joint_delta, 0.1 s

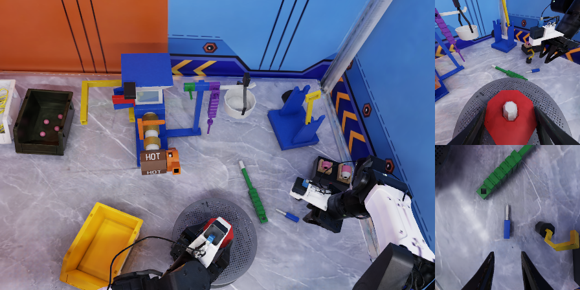R joints -27 87 57 -59 -20 -88, 249 -370 72, 17 29 -94, 86 -50 0, 36. L joints -77 92 49 17 -32 -12, 185 -108 154, 68 -62 -38, -68 -73 -3, 64. Camera 6 2 847, 50 -16 -85, -9 -99 14

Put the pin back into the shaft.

R500500500500500500499 L500511481534502502487
